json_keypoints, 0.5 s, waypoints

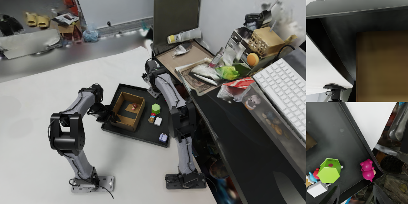R 455 -115 134, 25 -14 -96, 64 -71 27, 53. L 309 138 75, -15 -46 -87, 93 -37 3, 3. Camera -85 -50 945, 51 -3 -86, -3 -100 2
{"right": {"points": [424.0, -98.2, 248.4, 431.1, -88.6, 123.6, 478.0, -140.5, 143.5]}, "left": {"points": [327.7, 193.9, 180.1, 320.2, 134.1, 75.6, 298.4, 142.8, 74.9]}}

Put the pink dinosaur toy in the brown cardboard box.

{"right": {"points": [450.3, -150.3, 166.9, 430.5, -178.6, 46.3, 494.7, -208.8, 65.2]}, "left": {"points": [327.7, 193.9, 179.9, 318.5, 134.8, 75.4, 299.9, 142.1, 74.8]}}
